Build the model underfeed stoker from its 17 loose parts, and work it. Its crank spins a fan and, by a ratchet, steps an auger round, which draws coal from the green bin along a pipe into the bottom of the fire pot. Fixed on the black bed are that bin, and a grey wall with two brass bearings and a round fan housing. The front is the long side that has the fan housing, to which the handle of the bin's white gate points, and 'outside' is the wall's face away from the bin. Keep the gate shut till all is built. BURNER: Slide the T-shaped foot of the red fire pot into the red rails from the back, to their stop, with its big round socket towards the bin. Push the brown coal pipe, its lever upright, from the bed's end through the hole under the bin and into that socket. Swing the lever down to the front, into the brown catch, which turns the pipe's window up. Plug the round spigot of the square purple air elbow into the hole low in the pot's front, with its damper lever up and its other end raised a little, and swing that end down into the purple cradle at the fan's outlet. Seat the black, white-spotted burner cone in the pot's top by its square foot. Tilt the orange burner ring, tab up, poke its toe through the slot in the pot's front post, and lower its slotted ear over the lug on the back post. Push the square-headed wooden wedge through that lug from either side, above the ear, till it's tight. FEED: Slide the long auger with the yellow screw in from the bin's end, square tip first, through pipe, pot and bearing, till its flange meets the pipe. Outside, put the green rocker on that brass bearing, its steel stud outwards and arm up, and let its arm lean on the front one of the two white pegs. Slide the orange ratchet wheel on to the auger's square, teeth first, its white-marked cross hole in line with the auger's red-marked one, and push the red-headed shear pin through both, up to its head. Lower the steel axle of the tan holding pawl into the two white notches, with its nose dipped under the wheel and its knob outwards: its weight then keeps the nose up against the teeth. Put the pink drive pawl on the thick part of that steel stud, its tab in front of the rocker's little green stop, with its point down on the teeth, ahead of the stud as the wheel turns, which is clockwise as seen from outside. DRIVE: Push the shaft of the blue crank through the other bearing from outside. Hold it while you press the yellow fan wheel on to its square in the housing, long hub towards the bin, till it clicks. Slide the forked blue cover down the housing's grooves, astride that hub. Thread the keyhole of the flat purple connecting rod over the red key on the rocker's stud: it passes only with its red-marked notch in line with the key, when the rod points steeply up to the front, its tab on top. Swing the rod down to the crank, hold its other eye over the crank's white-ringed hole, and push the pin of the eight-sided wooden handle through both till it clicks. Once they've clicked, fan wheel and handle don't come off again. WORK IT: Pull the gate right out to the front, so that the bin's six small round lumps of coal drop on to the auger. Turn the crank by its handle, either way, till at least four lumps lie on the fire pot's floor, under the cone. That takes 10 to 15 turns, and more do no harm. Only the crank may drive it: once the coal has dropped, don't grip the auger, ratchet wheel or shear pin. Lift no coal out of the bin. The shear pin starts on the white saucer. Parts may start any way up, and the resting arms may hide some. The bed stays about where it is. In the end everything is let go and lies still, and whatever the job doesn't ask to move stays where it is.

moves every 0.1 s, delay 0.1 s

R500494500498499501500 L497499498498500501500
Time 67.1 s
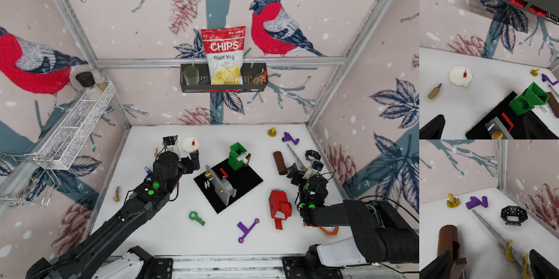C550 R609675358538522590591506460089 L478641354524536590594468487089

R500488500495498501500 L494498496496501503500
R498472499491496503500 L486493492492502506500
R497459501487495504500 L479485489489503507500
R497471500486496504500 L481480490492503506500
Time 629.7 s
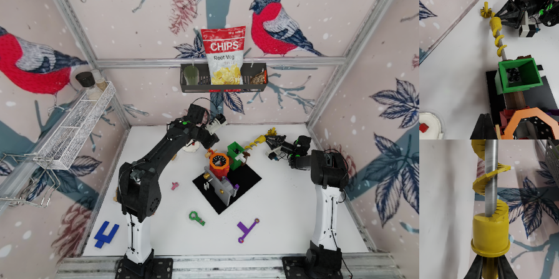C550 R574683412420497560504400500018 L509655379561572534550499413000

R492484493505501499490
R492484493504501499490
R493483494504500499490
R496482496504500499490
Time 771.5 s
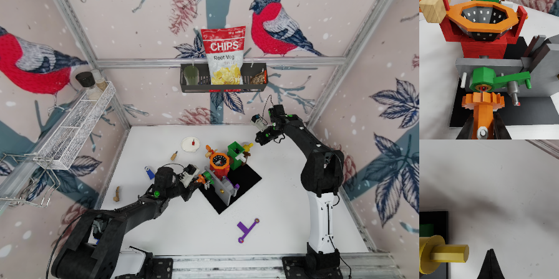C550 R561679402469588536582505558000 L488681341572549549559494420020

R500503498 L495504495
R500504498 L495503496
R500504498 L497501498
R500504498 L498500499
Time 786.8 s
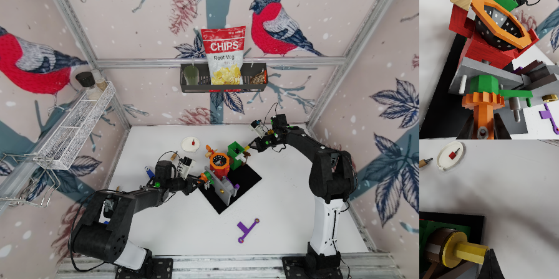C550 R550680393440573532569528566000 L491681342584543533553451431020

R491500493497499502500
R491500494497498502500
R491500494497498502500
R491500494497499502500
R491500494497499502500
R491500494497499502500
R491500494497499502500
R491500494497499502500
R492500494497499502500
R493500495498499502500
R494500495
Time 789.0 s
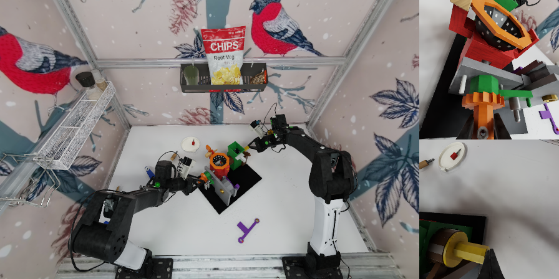C550 R549679393439573532569529566000 L491681342584543533553451431020

R505501505 L500500500500500500524
R507504507 L500500500500500500521
R511510511 L499504496
R516514516501502497500 L499505494
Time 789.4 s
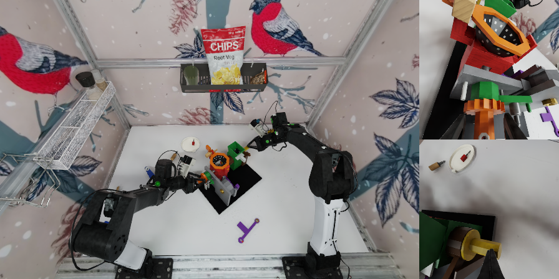C550 R547676390435571526565535568000 L491680344584542534552452430042

R520516519502503496500 L499505494
R522516521502503495500 L499506494
R522515522503503495500 L498506495
R522515521503504495500 L499506495
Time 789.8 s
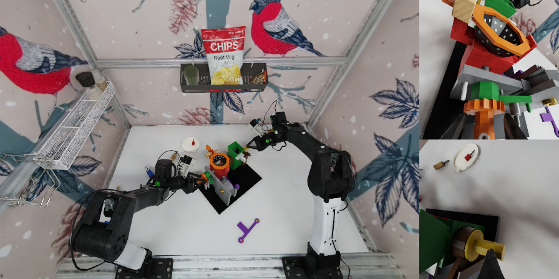C550 R546676390434571525563536568000 L491680344584542534552452430042

R522516519503505495500 L499506494
R521517518503505495500 L499506494
R520516518503505495500 L499506494
R520516518503505495500 L499506494
R521516518503505495500 L499506494
R521516518503505495500 L498506495
R521516518503505495500 L498506495
R520516518503505495500 L499505494
R520516518503505495500 L499506494
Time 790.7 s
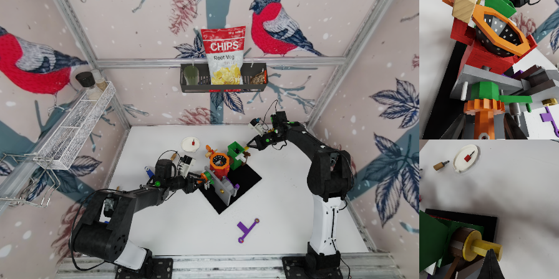C550 R547676391434571525563536569000 L491680344584542534552452430042

R518515517503504495500 L499505494
R515513516503503495500 L499505494
R514512515503503495500 L499505494
R514511515503503495500 L499506494
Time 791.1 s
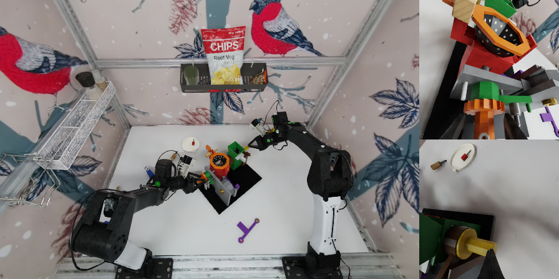C550 R549677392434571525564536568000 L491680344584542534552452430042

R514510515503504496500 L499506494
R514510515503504496500 L499505494
R514510515503504496500 L499506494
R514510515503504496500 L499506495
R514511515503504496500 L499505495
R514510515503504496500 L498505495
R512510513503503496500 L498506495
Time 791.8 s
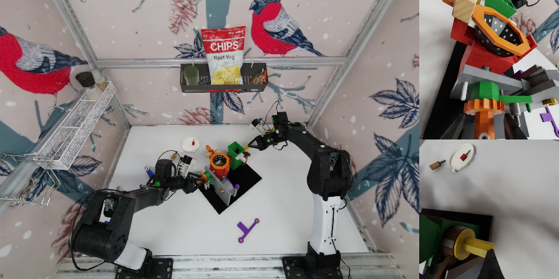C550 R549678392434571525564536568000 L491680344584542534552452430043

R510508512503503496500 L499505494
R509507511503503496500 L499505494
R509507511503503496500 L499506494
R509507510502503496500 L499505494
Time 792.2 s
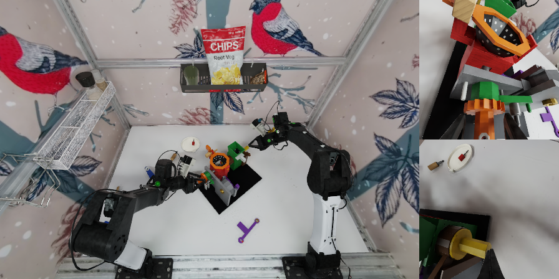C550 R550678393434571526565535568000 L491680344584542534552452430043

R509507510502503496500 L499505494
R509508510502503496500 L499505494
R509508510502503496500 L499505494
R509507510502503496500 L499506494
R509507510502503496500 L499505494
R509507510502503496500 L499505494
R509508510502503496500 L499505494
R509508510502503496500 L495505489498501501500
R508507509502502496500 L491504484498501502500
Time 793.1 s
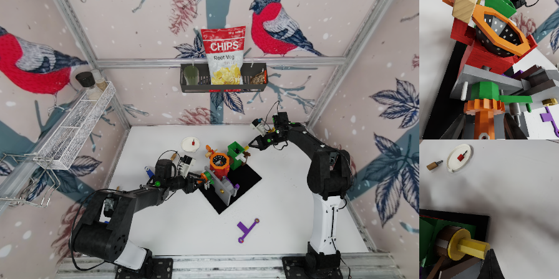C550 R550678393435571526565535568000 L491680344584542534552452430043

R508505508502502497500 L484499480498502502500
R508504508502502497500 L478491481
R507504508502502497500 L475481488502502501500
R507504508502502497500 L477477491501502501500
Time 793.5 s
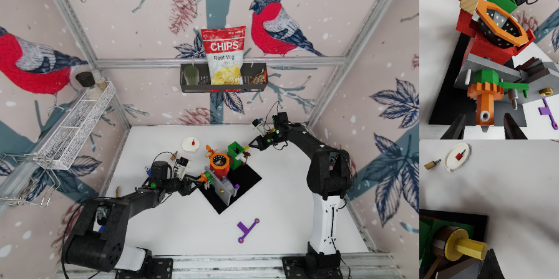C550 R550679393435571527565534567000 L486679341583544535555453431043

R507504507502502497500 L482484504495498505500
R507504507502502497500 L485488518491494508500
R507504507502502497500 L491494530489491511500
R506504507502502497500 L492503536487489514500
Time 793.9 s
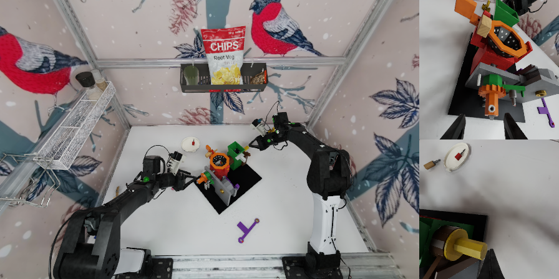C550 R550679394435572527566534567000 L481672345579548538559454434043

R506503507502502497500 L494510531487489513500
R506503507502502498500 L495511532487488514500
R506503507501502498500 L494510533488487514500
R506503507501502498500 L493508535490487514500
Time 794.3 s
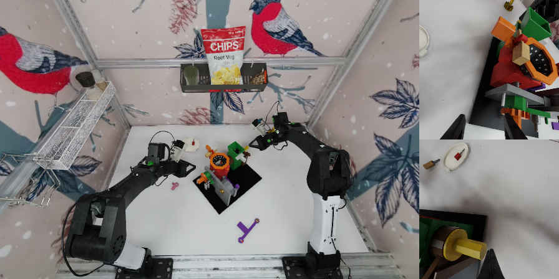C550 R550679394436572527566534567000 L480672358568560541572457445043

R506503507501502498500 L492508536490486514495
R506504506501502498500 L491509536490486515495
R506505506 L491509535491487514500
R506504505 L491509535491486515500
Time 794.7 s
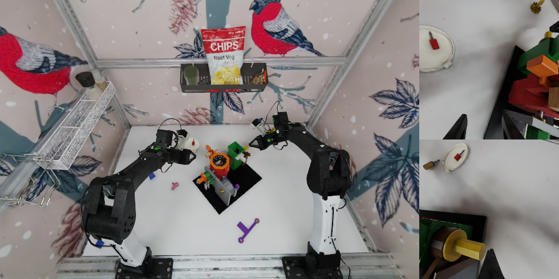C550 R551679394436572527566533567000 L479672372554571545583465456038

R505503505 L490510535491486515500
R505503505 L491509533492486515500
R505503505 L490513533492486515500
R505503505 L489516532492485516500
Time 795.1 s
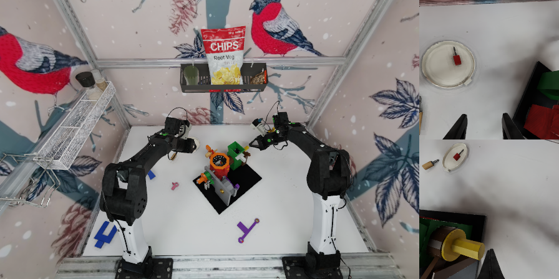C550 R551679394436572527566533567000 L478673387539579548591474468038

R504502504 L489517530493486515500
R502501503 L489526525493486517500
R501500502 L489532520493486517500
L490532516494487516500
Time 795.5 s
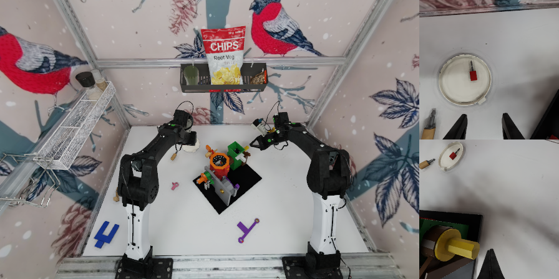C550 R552680395437573528567532567000 L477677399522584549597486480038

L491531511496490513495
L491526508498491511495
L492521508499493508500
L495516510501494507500
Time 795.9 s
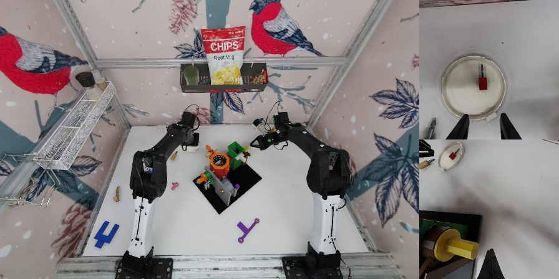C550 R552680395437573529567532567000 L476686403508588548599497489034

L497512508501496505500
L498510507501497504500
L498509507501498503500
L498509507501498502500
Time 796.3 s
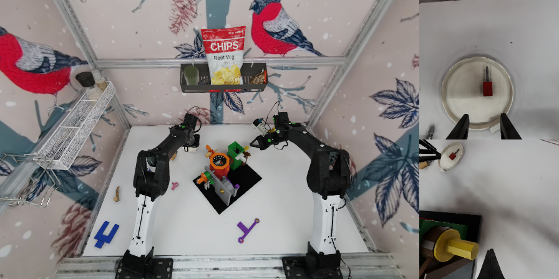C550 R552680395437572529567532567000 L475690405504588548600501492034

L499507505
L499505504
L500500502500499499500
L500495501500500497500
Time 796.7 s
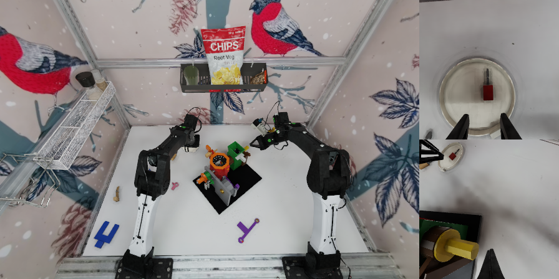C550 R552680395437572529567532567000 L475692406503588548600501492034

L500496501
L501496500
L502496500
L501496500
L501496500
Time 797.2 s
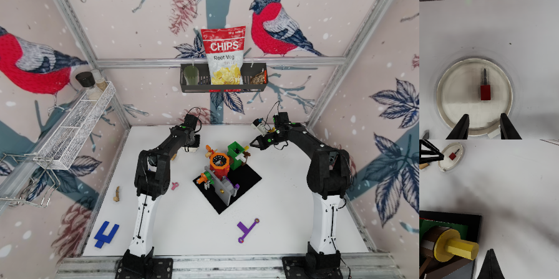C550 R552680395437572529567532567000 L476692406505588548600499491034

L501496500
L501496501
L501496501
L501495501
L501496500
L501495501
L501496500
L501495501
L501499502
L501502504500499499500
L501507506500498499500
L501512508
L500517507499497500500
L500516505
L499513506
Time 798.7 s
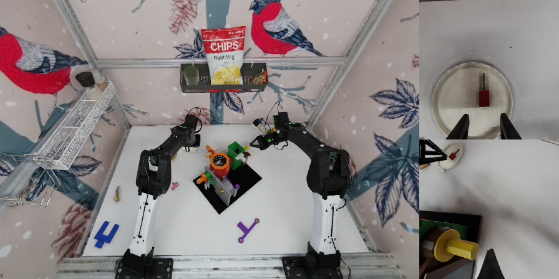C550 R552680395437572529567532567000 L476694407505588548600498493034

L499510506
L499509507501498500500
L498510506
L498510505
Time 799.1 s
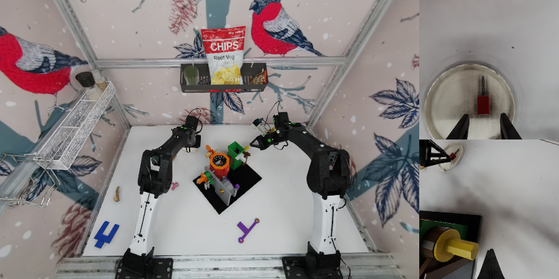C550 R552680395437572529567532567000 L477696408505587548600498493034

L498509505
L498507504
L498505504
L497504503
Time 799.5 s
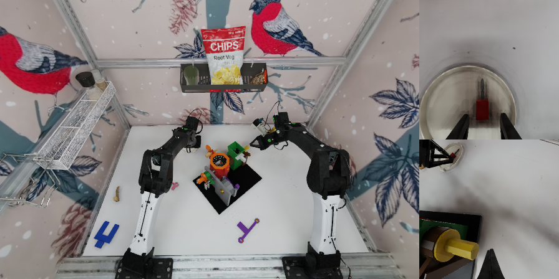C550 R552680395437572529567532567000 L477698409505587548600498494034

L497504503
L497505502
L497505502
L497505502
L497505502
L497505502
L497505502
L497505502
L497505502
L497505502
L497505501
L497503500
